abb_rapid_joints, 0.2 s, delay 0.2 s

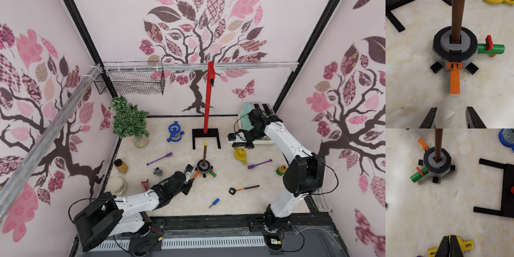R joints 9 100 90 -70 -31 -90, 337 -170 192, 8 54 -84, 98 13 17, 0. L joints -52 69 17 13 -8 -7, 215 75 66, 60 -51 -61, -66 -76 -1, 30. Camera -127 63 894, 65 -1 -76, -3 -100 -1
T_ROB_R: MoveAbsJ [8.8,100.3,90.0,-70.3,-31.0,-89.7], vmax, fine, tool0;
T_ROB_R: g_MoveTo 0.0;
T_ROB_L: MoveAbsJ [-51.6,69.1,17.4,13.3,-7.8,-6.5], vmax, fine, tool0;
T_ROB_L: g_MoveTo 30.4;

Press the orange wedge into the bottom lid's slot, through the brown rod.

T_ROB_R: MoveAbsJ [21.8,122.1,105.4,-74.0,-31.3,-73.7], vmax, fine, tool0;
T_ROB_L: MoveAbsJ [-51.4,69.7,18.5,13.6,-6.5,-5.4], vmax, fine, tool0;
T_ROB_L: g_MoveTo 30.6;
